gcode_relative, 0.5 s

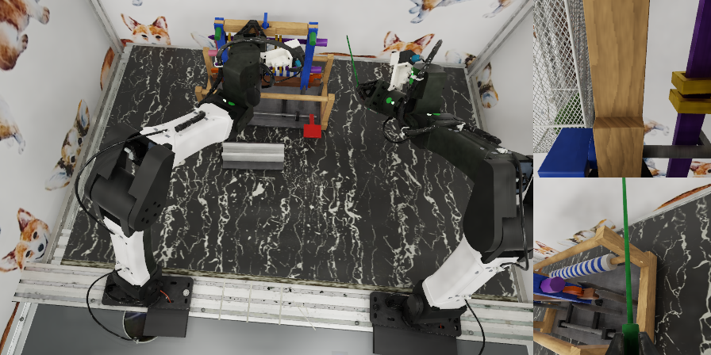R 516 -171 149, 72 52 -46, 16 -77 -62, 11. L 553 108 281, 100 2 1, 1 0 -100, 20. Camera -33 35 801, 40 3 -92, 8 -100 1

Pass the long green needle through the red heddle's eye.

T1 G91 G1 X0.0 Y0.0 Z0.0 A0.0 B0.0 C0.0 S0.0
T2 G91 G1 X0.0 Y0.2 Z-6.2 A0.1 B0.4 C0.5 S0.0
